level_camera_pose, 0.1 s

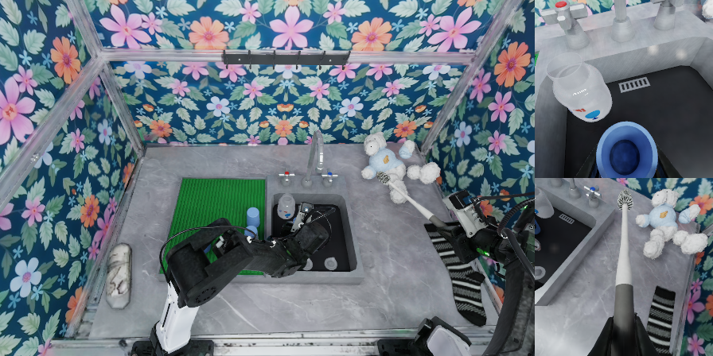R 437 612 349, -20 68 70, 88 -20 44, 19. L 109 794 457, 16 54 82, 97 7 -24, 43. Camera 856, 1 77 63, 100 -1 0
R609653337480568570588480544019 L527698364516554582597507476043

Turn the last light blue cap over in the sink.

R609653337480568570588480544000 L531691361519562576590520461032
